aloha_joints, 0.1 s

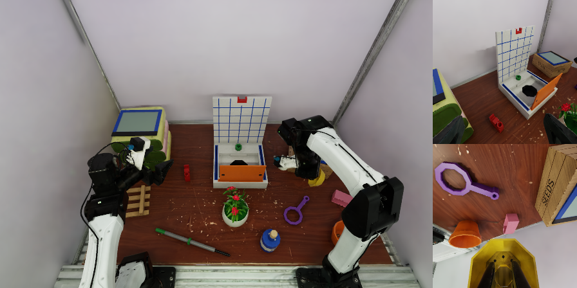R joints 21 102 99 -94 25 -46, 296 -268 203, -1 -43 -90, 93 -34 15, 16. L joints 14 50 43 -9 48 12, 304 249 307, 79 -58 -21, -59 -81 0, 88. Camera -117 54 883, 63 2 -78, 1 -100 -1
[0.242, 0.879, 0.758, -0.161, 0.840, 0.213, 0.99, 0.359, 1.785, 1.730, -1.635, 0.431, -0.798, 0.18]

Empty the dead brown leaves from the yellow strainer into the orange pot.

[0.242, 0.879, 0.758, -0.161, 0.840, 0.213, 1.00, 0.336, 1.872, 1.848, -1.485, 0.287, -0.896, 0.00]
